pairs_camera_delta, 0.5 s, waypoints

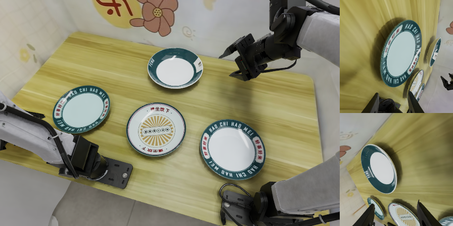R 174 -143 557, -43 5 90, 56 80 23, 58. L -375 28 530, 55 -12 83, 45 -79 -41, 40. Camera 551, 0 -51 -86

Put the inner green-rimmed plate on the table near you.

R: position x=+0 y=+0 z=+0 grip=+1 | L: position x=-1 y=-1 z=-2 rotation rx=-0.5 ry=-0.5 rz=+0.2 grip=+1
